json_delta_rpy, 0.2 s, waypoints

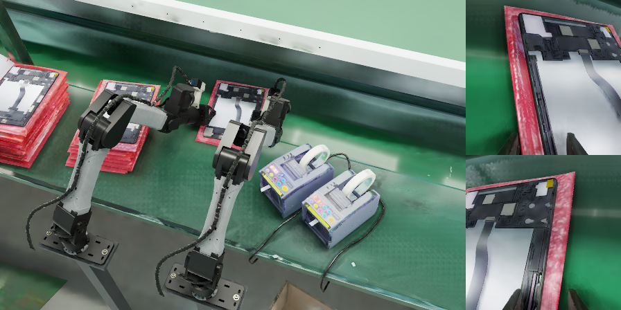R 597 -155 16, 70 40 -59, 26 -91 -31, 38. L 562 18 16, 75 -28 -60, -10 -94 32, 40. Camera -379 -421 1203, 55 21 -81, 33 -94 -1

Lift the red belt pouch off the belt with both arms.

{"right": {"position": {"x": -4.1, "y": 12.7, "z": -0.9}, "rotation": {"roll": 0.7, "pitch": 1.0, "yaw": 0.6}, "grip": 0.42}, "left": {"position": {"x": 3.5, "y": -6.0, "z": -0.9}, "rotation": {"roll": -0.2, "pitch": 0.4, "yaw": 0.1}}}
